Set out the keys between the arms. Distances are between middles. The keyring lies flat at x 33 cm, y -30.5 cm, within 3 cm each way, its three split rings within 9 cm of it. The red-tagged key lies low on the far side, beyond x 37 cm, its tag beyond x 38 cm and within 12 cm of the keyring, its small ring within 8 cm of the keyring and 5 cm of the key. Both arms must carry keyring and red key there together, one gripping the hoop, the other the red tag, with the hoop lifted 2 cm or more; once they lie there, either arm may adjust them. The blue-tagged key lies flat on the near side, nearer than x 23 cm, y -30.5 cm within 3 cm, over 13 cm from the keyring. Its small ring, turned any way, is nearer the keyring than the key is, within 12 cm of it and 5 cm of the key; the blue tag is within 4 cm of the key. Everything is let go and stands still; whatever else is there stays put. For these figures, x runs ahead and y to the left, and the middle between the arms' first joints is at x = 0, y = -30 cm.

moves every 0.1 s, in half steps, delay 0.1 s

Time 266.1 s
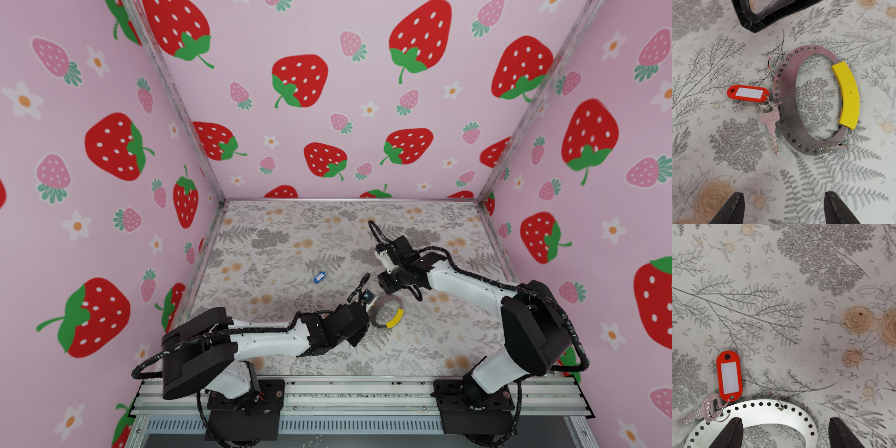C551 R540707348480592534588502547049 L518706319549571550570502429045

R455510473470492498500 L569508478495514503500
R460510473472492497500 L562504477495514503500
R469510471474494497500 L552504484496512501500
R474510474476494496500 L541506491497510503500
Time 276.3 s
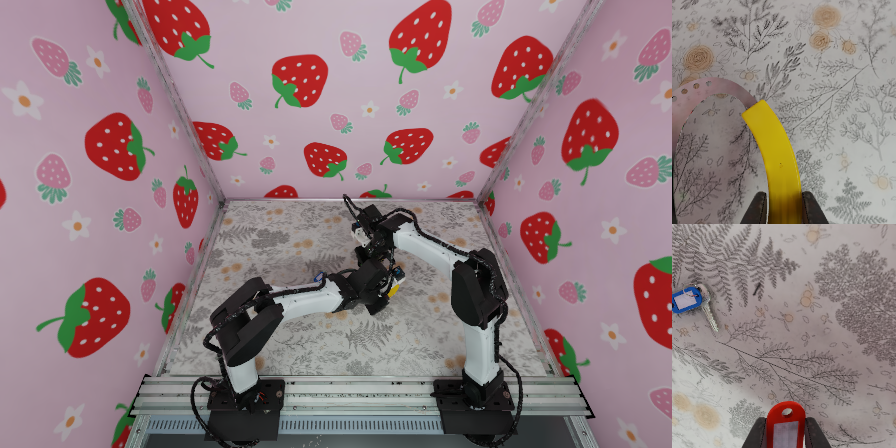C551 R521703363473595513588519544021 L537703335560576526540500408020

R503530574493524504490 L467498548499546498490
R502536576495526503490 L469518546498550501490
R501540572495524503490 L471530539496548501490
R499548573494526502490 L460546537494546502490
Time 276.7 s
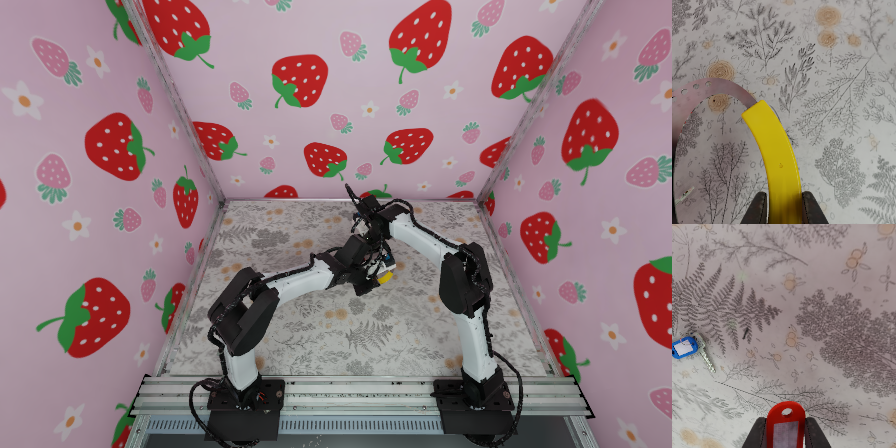C551 R520703374471595515591522534021 L531700346564575516523501403019

R498552571494526500490 L456554530494548502490
R497550565493524498490 L462550522494546500490
R495560543495524495490 L455558502496544499490
R493566519495524495490 L446566477493544498490
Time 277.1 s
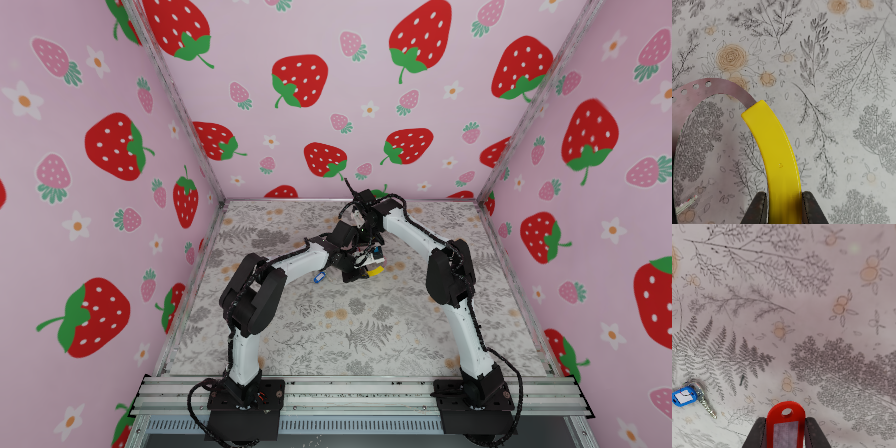C551 R517707384471594518594524524021 L525705355565576506507502400019

R492566492495522495490 L447570450491538498490
R489566482497518495490 L453572438489530499490
R488560476497512495490 L464566435485522500490
R491542482503508495490 L477552446489514497490
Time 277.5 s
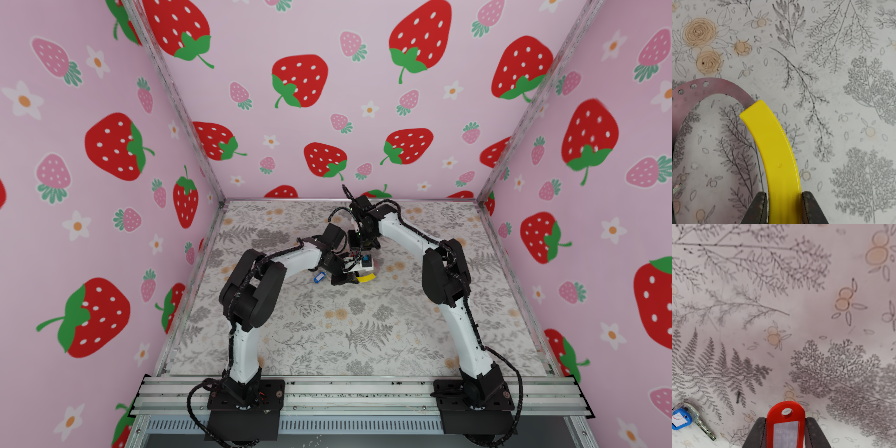C551 R515714382473595517596525515021 L517712351564576496491502400019

R499532488503508497490 L486540462493508496490
R499520498508506498490 L488534470494506493490
R495504505511504501490 L492524477496506493490
R494498508511504501490 L495520481496504493490
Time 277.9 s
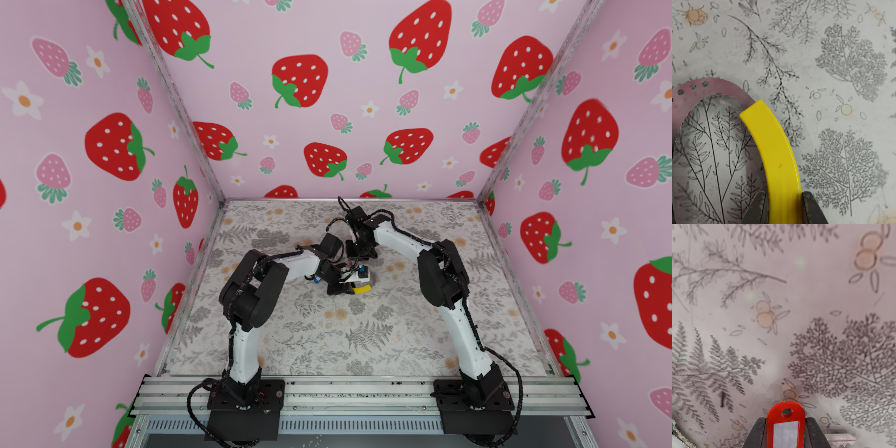C551 R514721377476596514597523512021 L515719346563577492488499401019

R496500507511504501490 L495520483496504493490
R495502505508504500490 L495520481496504493490
R497504503508502500490 L495522481494504493490
R497504503508502500490 L495522481494504493490
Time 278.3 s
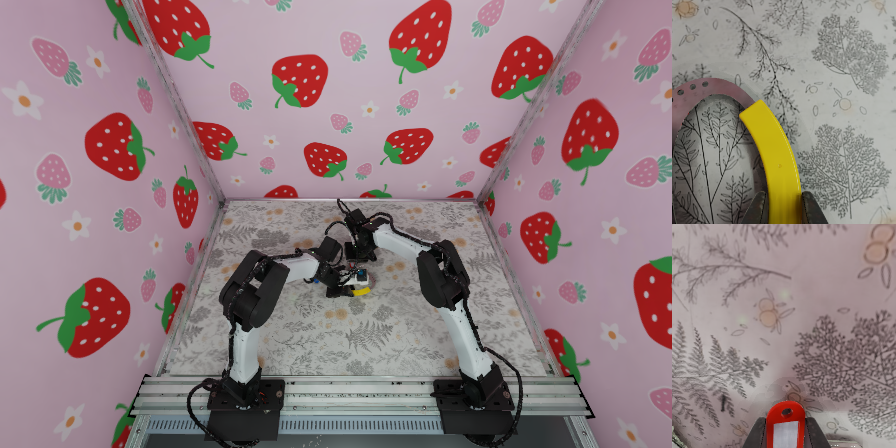C551 R513722377475596515597523512021 L514721345563577493488501401019

R499502504508502500490 L495518483494504493490
R500498508506502500490 L496514485492504494490
R501494510506502500490 L496512486493504496490
R500494508506502500490 L496512485493502496490
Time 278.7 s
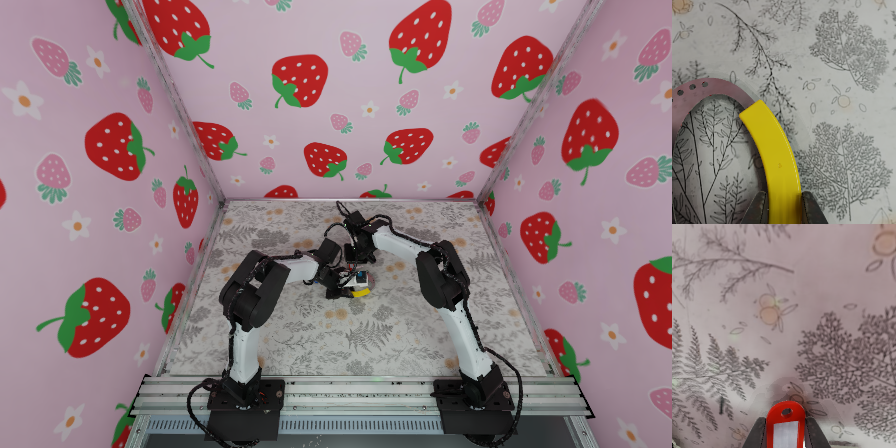C551 R513723376475596516597523512021 L514722345564577493488501401019

R500492508506502500490 L496512485493502496490
R500492508506502500490 L496512485493502496490
R500494508506502500490 L496512485491502496490
R500494508506502500490 L496512485491502496490
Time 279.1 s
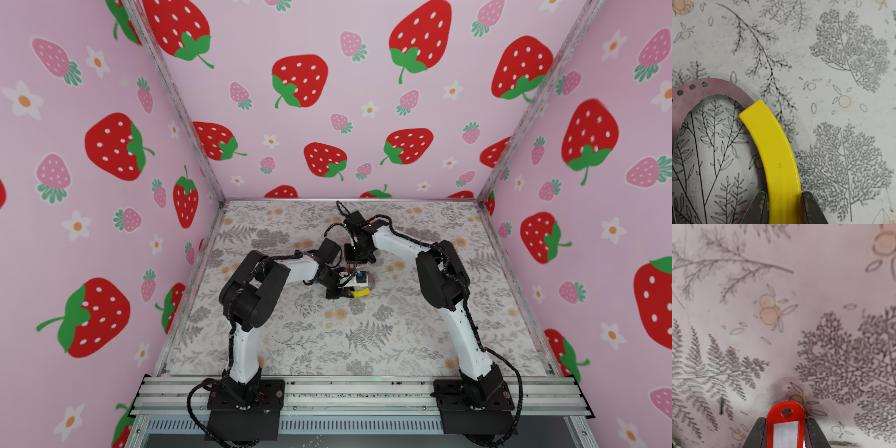C551 R513723376475596516597523511021 L514722345564577493488502401019

R500494508506500500490 L496510486493502496490
R502494508506500498490 L496510486493502496490
R502494508506500498490 L496510486493502496490
R502494508506500498490 L497508488493502496490
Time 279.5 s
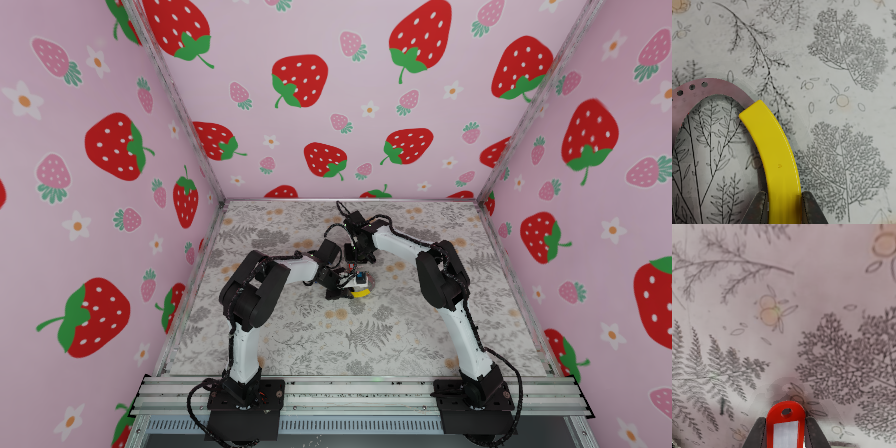C551 R513723376475596516597523511021 L514722344564576493488501401019

R502494508506500498490 L497508488493502496490
R502494508506500498490 L497508488493502496490
R502494508506500500490 L497508488493502496490
R500494506 L497508488493502496490
R499496504 L497508488493502498490
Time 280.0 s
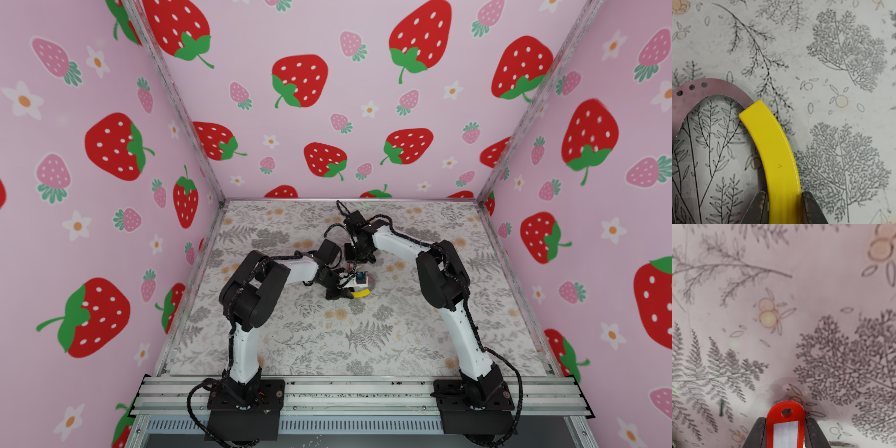C551 R513723377475595517597523511021 L514722344565576493488501401019

R501498504 L497508490493502498490
L498508492
L498508492
L497508495
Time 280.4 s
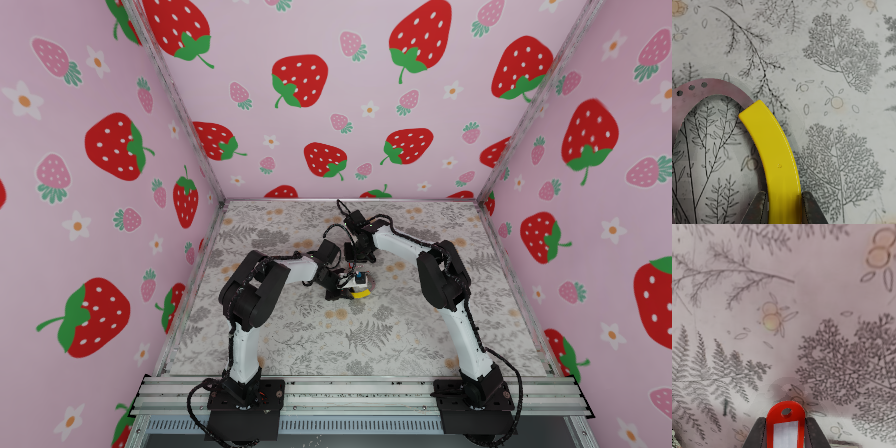C551 R513722377475595518597523511021 L514722344566575492487500401019

L497510495
L497510495
L497510495
L497510495
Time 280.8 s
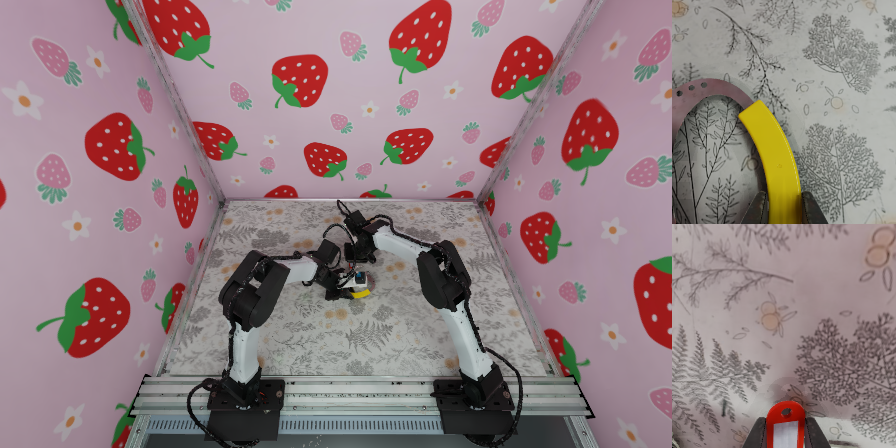C551 R513723377475595518597523511021 L514722344566575492487500401019

L497510495
L497510495
L498508494
L498504494
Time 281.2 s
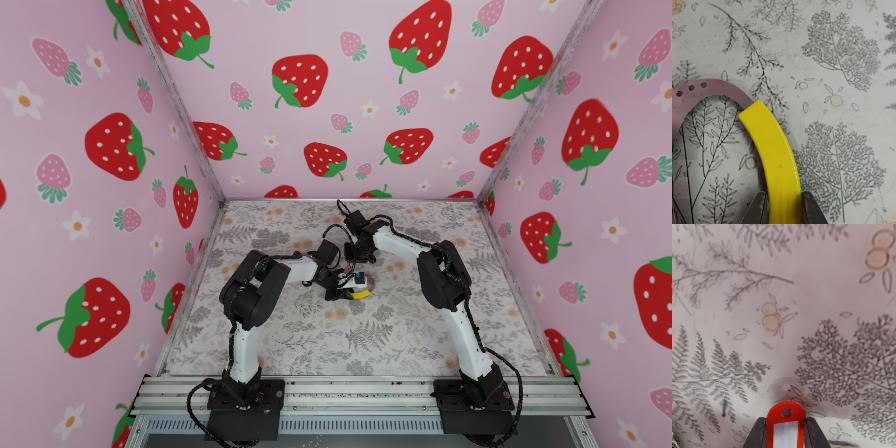C551 R513722377475595519597523512021 L514723343566575491487499401019

L499502496
L499502496
R500500500499502498518 L499502496499500502526
R500500500500502500518 L499502496499500502526
R500500500500502500516 L499502496499500502522
L499502496
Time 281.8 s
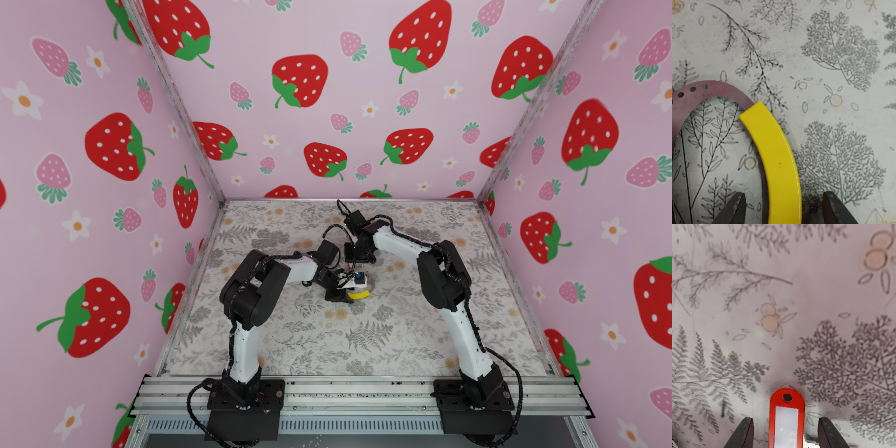C551 R513722377475595519597523512037 L514723343566575491487499401043

L499502496
L499502496
R497458503 L502458499
R494414508 L505414505
R520402505 L499400513499492504500
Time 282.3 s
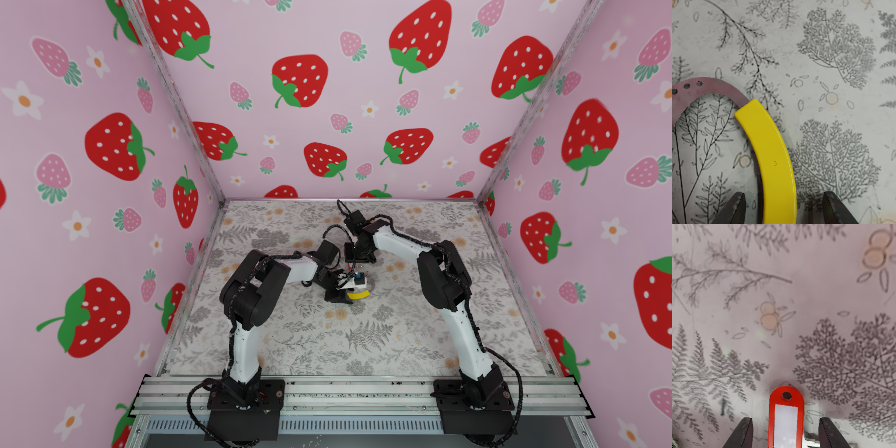C551 R513721377476595518597522512037 L513722343565575489487497401043

R546408502 L489396522502484508500
R571444485 L477422514501478512500
R588478481493500496500 L464454514496472518500
R594498481490498494500 L456470520495468522500
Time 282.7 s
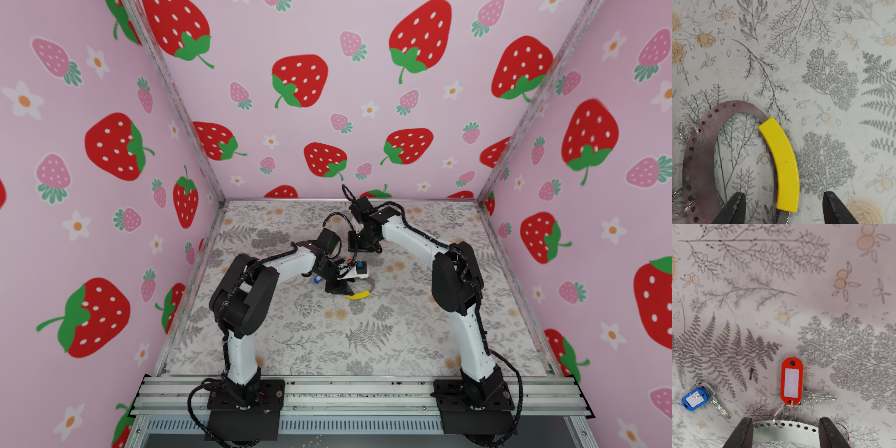C551 R518705378474594523596524512037 L513710344564576491491497401043

R592506480491496496500 L452470529497466521500
R589500483494496500500 L450470536500464523500
R587494483496494501500 L449470541504462522500
R582492489499494502500 L450472538504464522500
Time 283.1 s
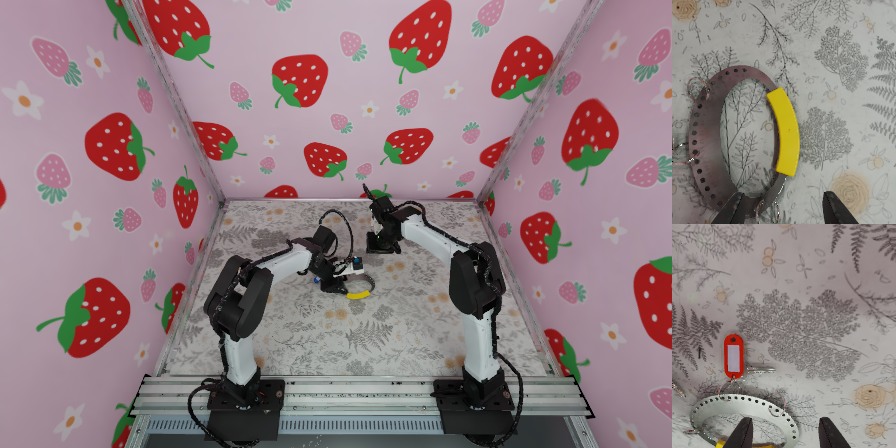C551 R533705375478595520597521510037 L507709346557582495504491400043

R580494491499494504500 L448478539504462522500
R580498489499494504500 L449480541504462522500
R577500488497494505500 L449480541504464522500
R577500488499492504500 L445482543504460524500
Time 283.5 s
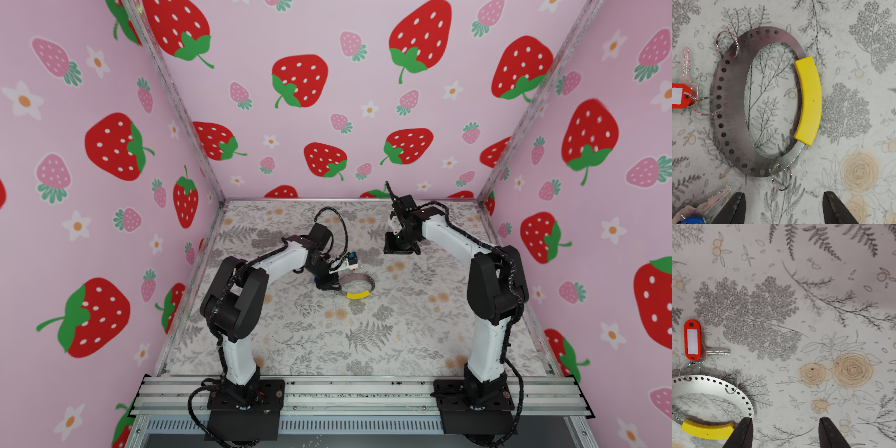C551 R548703373477595520597521509037 L501710349549587500519490402043

R574502489499492504500 L443484544504460524500
R559504488497492503500 L448488539506464521500
R531506494497492503500 L448494537504464522500
R509508494497492503500 L452498536504464522500
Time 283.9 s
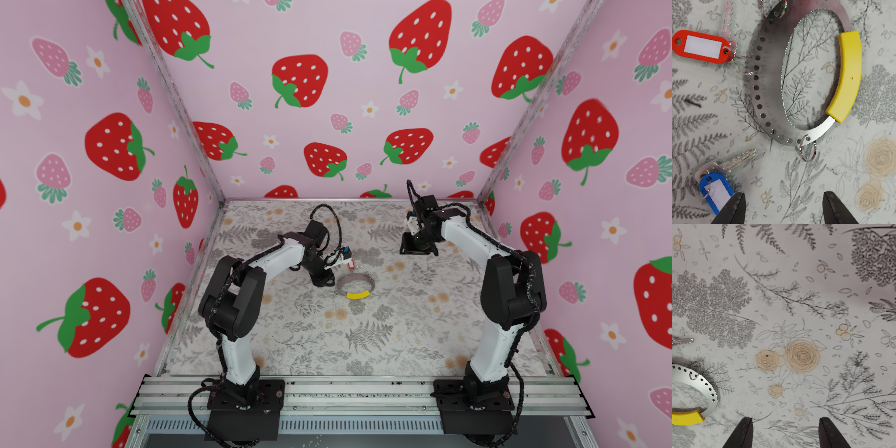C551 R560702372477595521597521509037 L494710353540591506534491406043

R497510490495494503500 L453500535504464522500
R495510491495496503500 L465500530505472517500
R496508493495496505500 L468504527505474517500
R496506493495496505500 L472508526502476516500
